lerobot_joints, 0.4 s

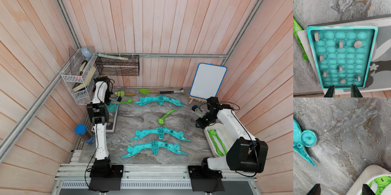R joints -5 80 64 -65 -7 -39, 268 -307 143, 16 11 -98, 57 -82 0, 50. L joints 7 143 143 -89 -4 103, 472 376 101, -1 7 -100, -99 10 2, 20. Camera -128 67 886, 65 -1 -76, 0 -100 1
{"right_j1.pos": -5.1, "right_j2.pos": 80.1, "right_j3.pos": 64.3, "right_j4.pos": -64.8, "right_j5.pos": -7.1, "right_j6.pos": -39.3, "right_grip.pos": 54, "left_j1.pos": 7.0, "left_j2.pos": 143.4, "left_j3.pos": 142.8, "left_j4.pos": -89.3, "left_j5.pos": -4.3, "left_j6.pos": 103.1, "left_grip.pos": 22}

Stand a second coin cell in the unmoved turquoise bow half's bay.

{"right_j1.pos": -5.1, "right_j2.pos": 80.1, "right_j3.pos": 64.3, "right_j4.pos": -64.8, "right_j5.pos": -7.1, "right_j6.pos": -39.3, "right_grip.pos": 54, "left_j1.pos": 6.9, "left_j2.pos": 141.9, "left_j3.pos": 136.9, "left_j4.pos": -84.3, "left_j5.pos": -4.3, "left_j6.pos": 103.1, "left_grip.pos": 23}
